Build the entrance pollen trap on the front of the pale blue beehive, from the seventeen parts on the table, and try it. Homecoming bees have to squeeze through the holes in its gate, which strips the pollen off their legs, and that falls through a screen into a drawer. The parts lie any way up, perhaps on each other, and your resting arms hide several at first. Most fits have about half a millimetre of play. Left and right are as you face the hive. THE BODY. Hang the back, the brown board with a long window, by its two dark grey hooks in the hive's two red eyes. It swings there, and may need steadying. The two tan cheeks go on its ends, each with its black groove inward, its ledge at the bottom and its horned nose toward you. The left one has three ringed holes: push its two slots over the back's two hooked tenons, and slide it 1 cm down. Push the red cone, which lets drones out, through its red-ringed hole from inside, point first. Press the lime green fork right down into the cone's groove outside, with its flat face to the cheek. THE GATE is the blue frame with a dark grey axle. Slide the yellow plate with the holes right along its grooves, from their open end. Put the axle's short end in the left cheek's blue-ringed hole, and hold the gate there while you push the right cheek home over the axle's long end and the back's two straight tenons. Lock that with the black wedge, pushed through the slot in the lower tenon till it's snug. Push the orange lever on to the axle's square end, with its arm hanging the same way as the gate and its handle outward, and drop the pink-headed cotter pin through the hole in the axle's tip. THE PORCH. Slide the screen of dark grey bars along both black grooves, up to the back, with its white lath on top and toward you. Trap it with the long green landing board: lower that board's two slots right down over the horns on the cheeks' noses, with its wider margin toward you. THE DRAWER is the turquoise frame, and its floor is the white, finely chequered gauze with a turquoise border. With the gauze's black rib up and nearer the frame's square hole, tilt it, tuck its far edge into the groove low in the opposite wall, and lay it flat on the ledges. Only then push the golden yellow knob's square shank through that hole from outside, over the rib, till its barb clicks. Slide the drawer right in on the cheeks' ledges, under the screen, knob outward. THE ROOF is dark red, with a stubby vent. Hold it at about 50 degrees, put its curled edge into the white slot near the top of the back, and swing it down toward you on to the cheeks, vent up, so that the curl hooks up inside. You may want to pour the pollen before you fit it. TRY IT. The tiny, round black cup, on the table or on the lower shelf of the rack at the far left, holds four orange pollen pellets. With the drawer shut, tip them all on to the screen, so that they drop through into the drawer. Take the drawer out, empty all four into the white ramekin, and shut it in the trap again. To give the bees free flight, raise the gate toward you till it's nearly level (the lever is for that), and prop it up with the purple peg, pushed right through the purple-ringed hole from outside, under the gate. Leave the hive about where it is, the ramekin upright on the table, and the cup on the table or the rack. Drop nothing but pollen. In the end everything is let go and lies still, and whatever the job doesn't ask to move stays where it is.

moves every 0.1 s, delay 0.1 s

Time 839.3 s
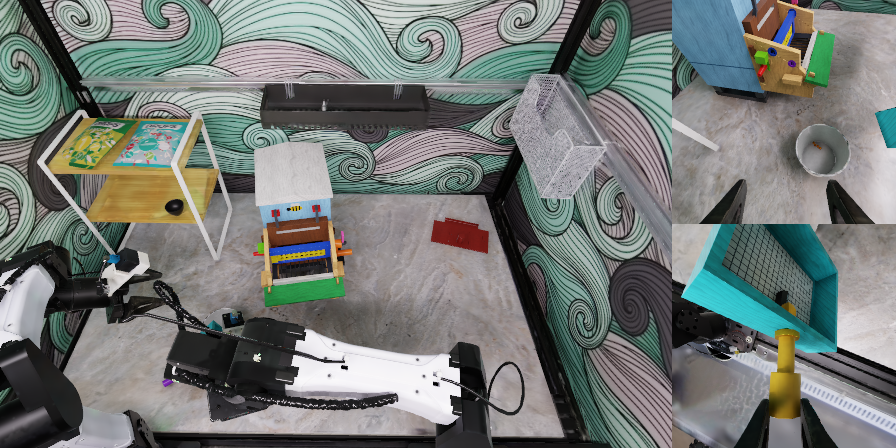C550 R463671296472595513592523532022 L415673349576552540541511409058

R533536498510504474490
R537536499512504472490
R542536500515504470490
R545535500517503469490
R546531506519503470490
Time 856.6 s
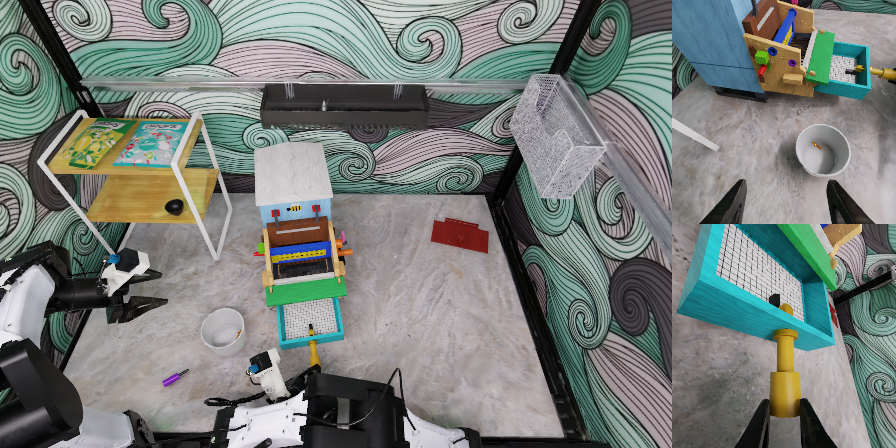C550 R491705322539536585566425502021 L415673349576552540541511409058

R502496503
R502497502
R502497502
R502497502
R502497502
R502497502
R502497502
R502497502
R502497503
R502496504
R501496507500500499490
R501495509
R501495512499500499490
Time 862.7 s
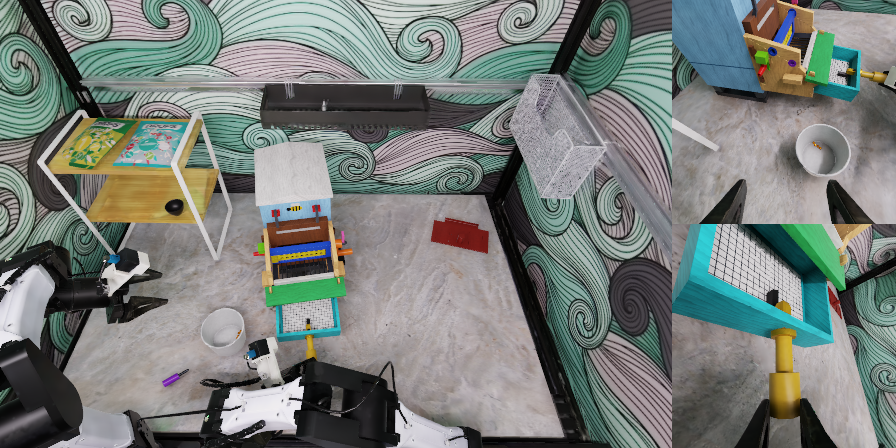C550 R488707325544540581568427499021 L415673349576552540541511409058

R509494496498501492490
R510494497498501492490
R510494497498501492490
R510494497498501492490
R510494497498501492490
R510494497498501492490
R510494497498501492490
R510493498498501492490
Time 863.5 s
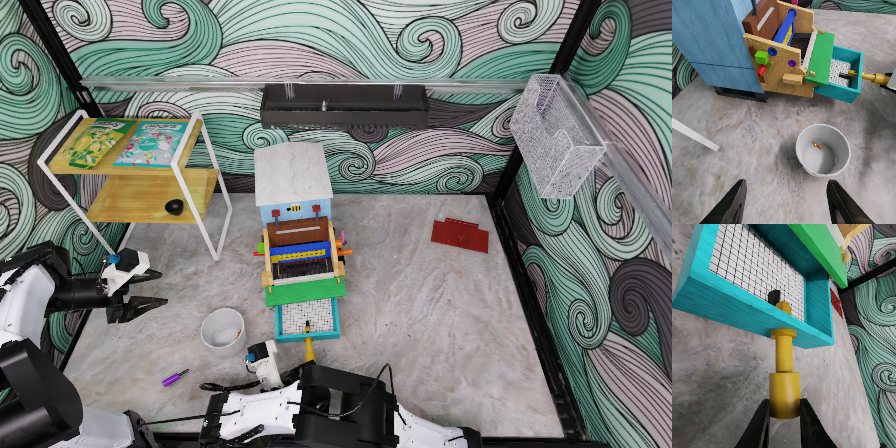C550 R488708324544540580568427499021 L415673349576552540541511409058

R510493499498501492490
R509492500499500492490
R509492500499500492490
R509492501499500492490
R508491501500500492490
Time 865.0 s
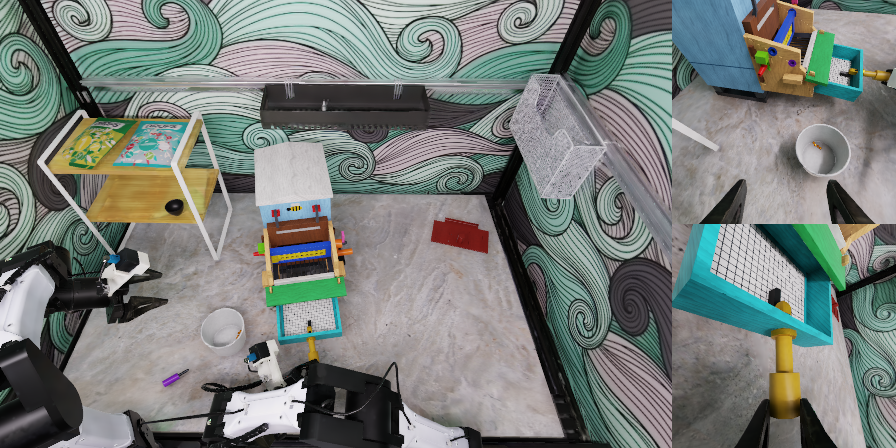C550 R490706325544541580563423505021 L415673349576552540541511409058

R498498506498500504490
R497499506499500505490
R497500505499500505490
R497500505499500505490
R496500505500500506490
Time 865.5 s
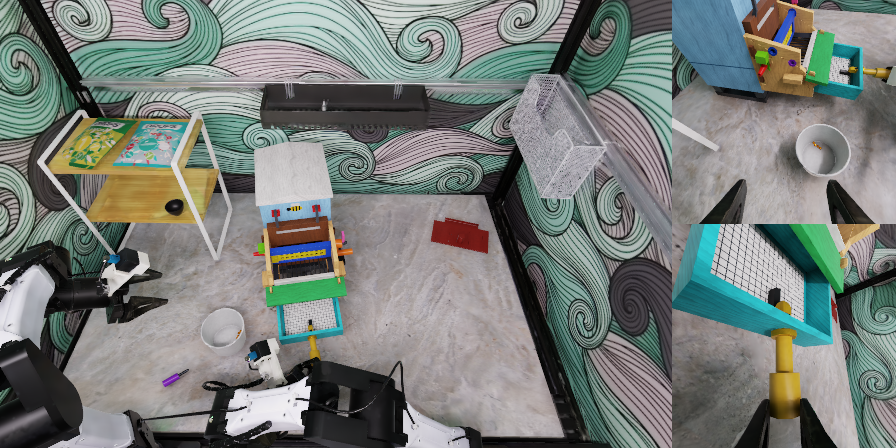C550 R491705325544542580562422507021 L415673349576552540541511409058

R496502505500501506490
R495503505501501506490
R495503505502501506490
R495503504502500505490
R495502502502500504490
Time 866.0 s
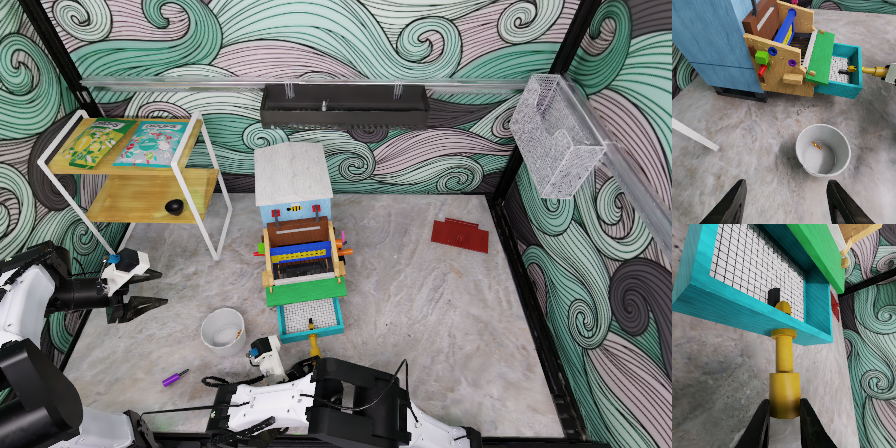C550 R491705326544544579564423507021 L415673349576552540541511409058

R495501499502499503490
R496501497
R496500497
R496500497
R497500498
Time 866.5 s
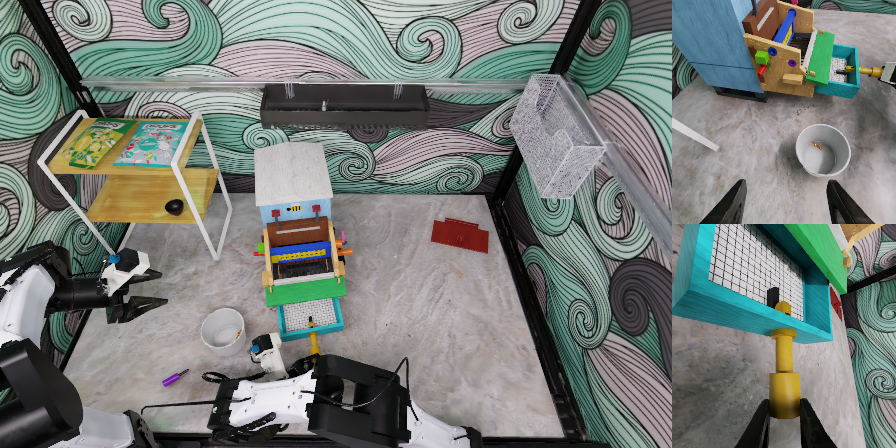C550 R491706327544544579565425506021 L415673349576552540541511409058

R498499498
R498499499
hold
hold
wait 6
R499499501499500500490
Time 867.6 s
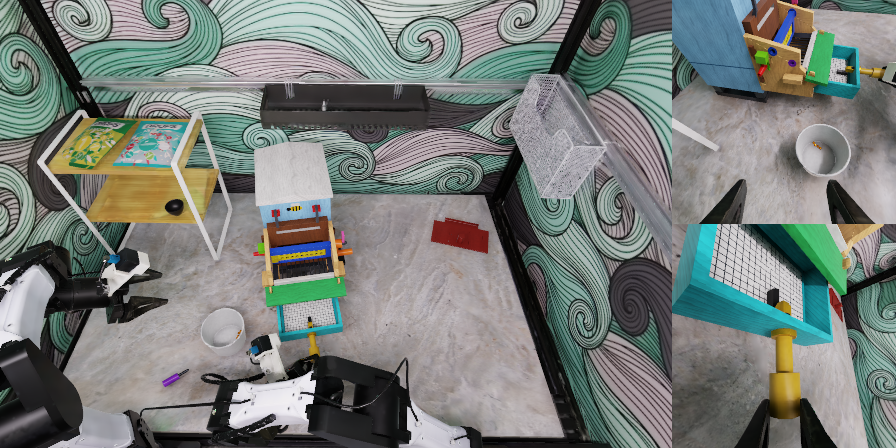C550 R490705327543544579566425506021 L415673349576552540541511409058

R499499503498501499490
R499498504
R499497505497502499490
R500498504497502498490
R500498505496502498490
R501500506496502497490
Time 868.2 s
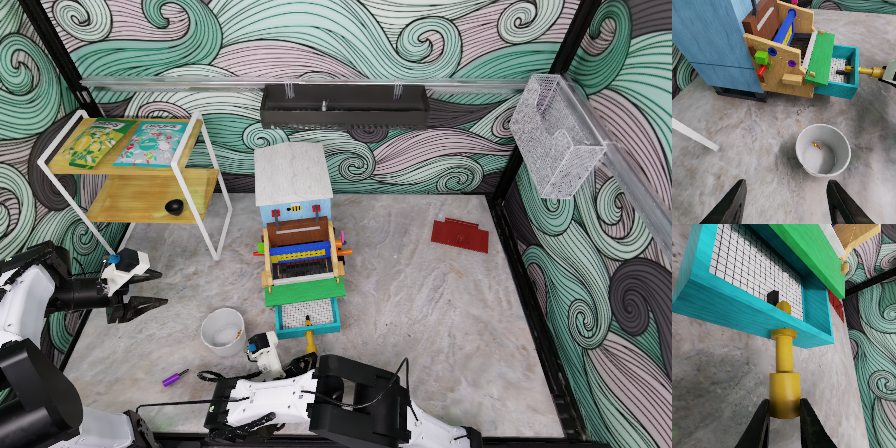C550 R488704328542545579567426506021 L415673349576552540541511409058

R502501505496502497490
R502501504496502497490
R503502502496502497490
R503503501497502497490
R503504501497502497490
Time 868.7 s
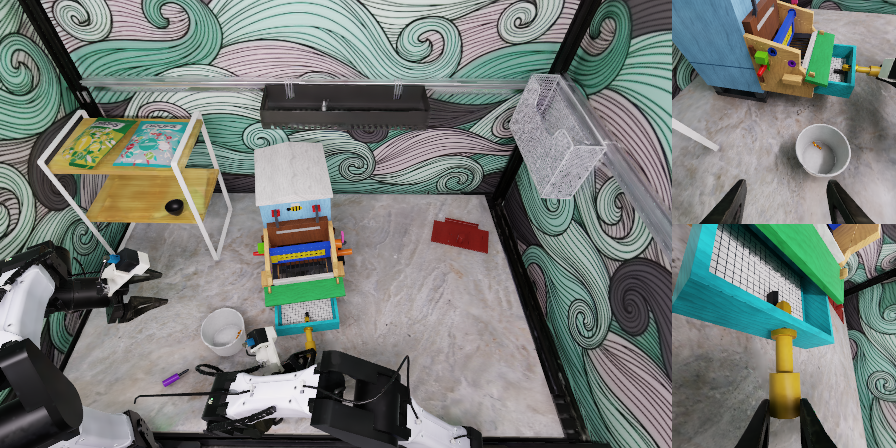C550 R488703329543545578567426507021 L415673349576552540541511409058

R503504501497502498490
R503504501497502498490
R503505500498502498490
R503504500498501498490
R503504499
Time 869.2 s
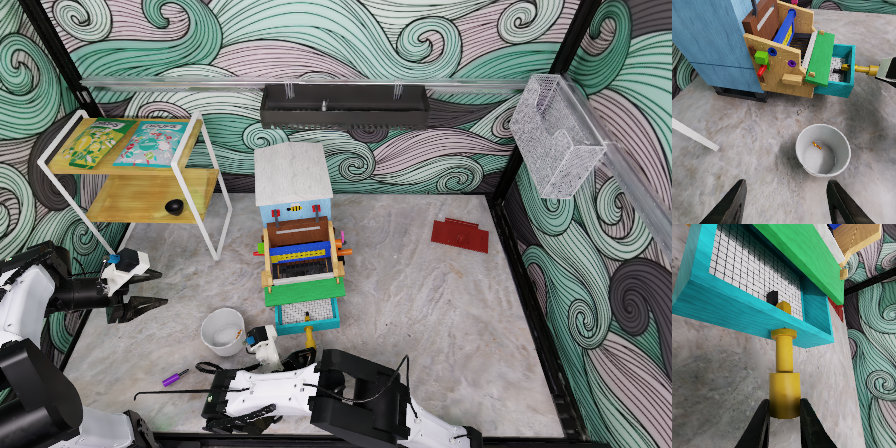C550 R488703329544546577566425507021 L415673349576552540541511409058

R502503499
R502503499
R502502499
R502502499
R501502499
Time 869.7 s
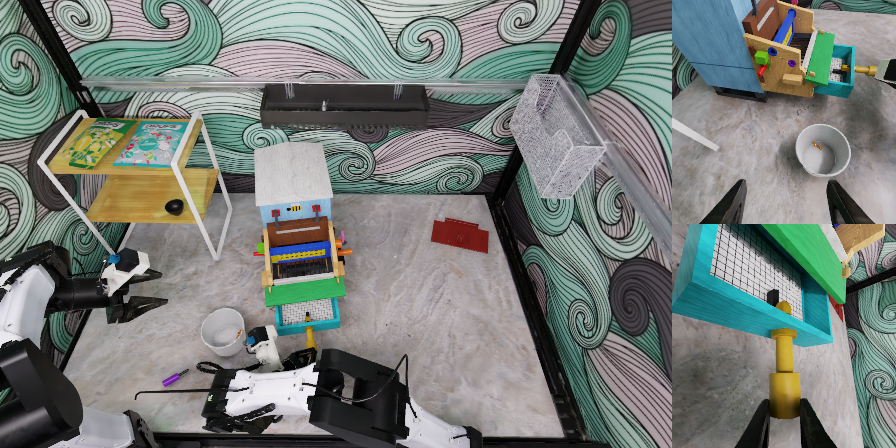C550 R489704329544546577566425507021 L415673349576552540541511409058

R501502499
R501501499
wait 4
R500500501
R500500502
R500499504
R499498506499500500490
R499498507
R498497509498499500490
R497496509
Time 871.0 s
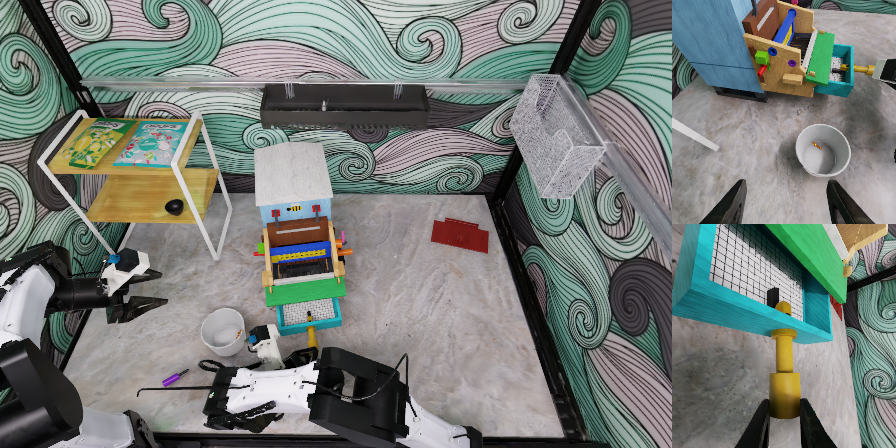C550 R489704330546546576564424508021 L415673349576552540541511409058

R496496510
R496495511
R495495511498498501490
R495495510
R496495508
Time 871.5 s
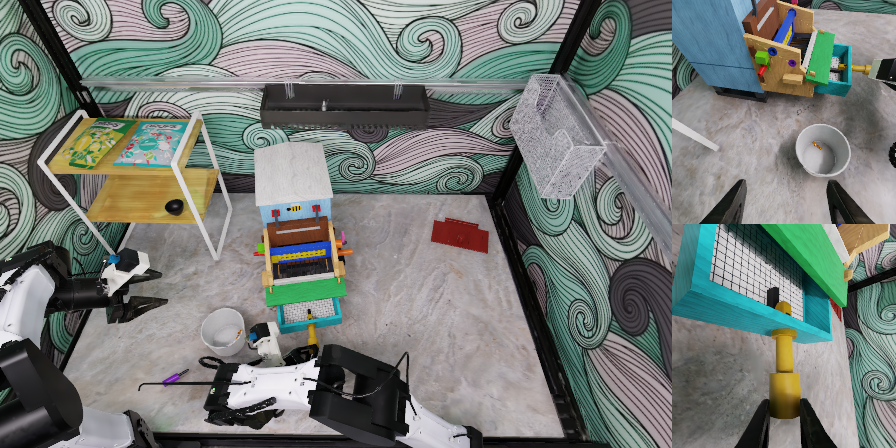C550 R489704331546546576564423508021 L415673349576552540541511409058

R496495507
R496496507
R496496507
R496496506
R496497504
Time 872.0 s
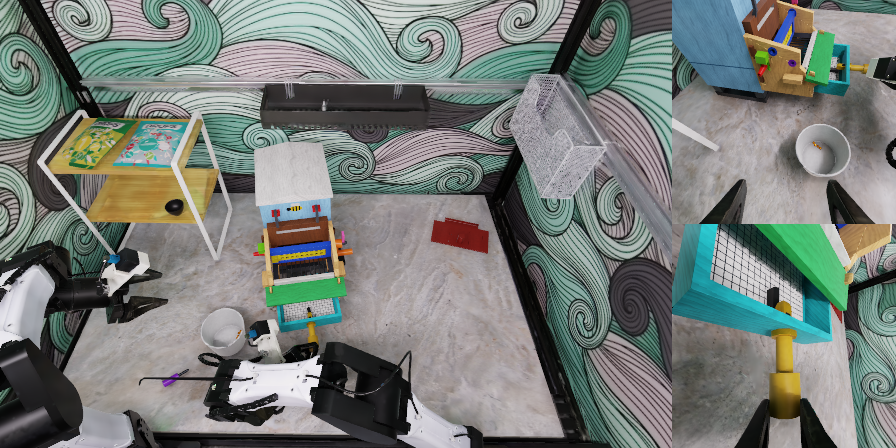C550 R489703333545548575564424510021 L415673349576552540541511409058

R496498501
R497499500
R497499499
R497499499
R497499499
R497499499
R498499499
R498499499
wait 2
R499499501
R499498503500501500490
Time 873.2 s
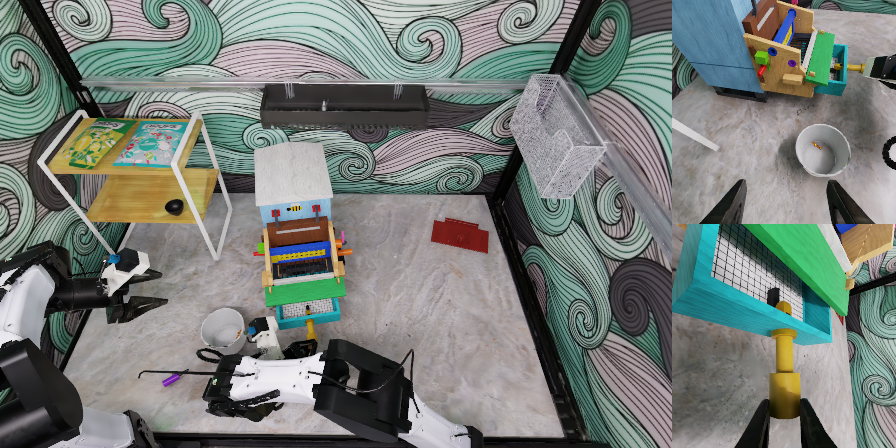C550 R489703333545548575564424511021 L415673349576552540541511409058

R498497507499501500490
R498496509498501499490
R499497512498501497490
R500498514498501497490
R501500515498501496490
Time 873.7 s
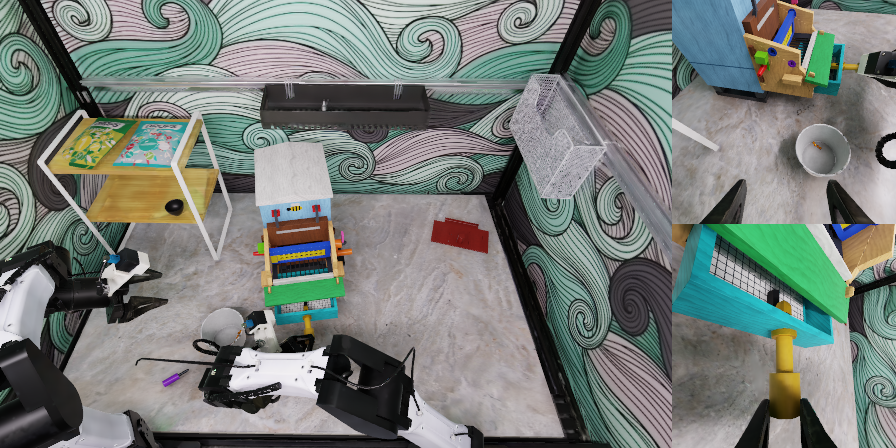C550 R487701336544551574566426512021 L415673349576552540541511409058

R501502516499500496490
R500504516500500496490
R500505517501500496490
R500505517501500496490
R500505517502500496490
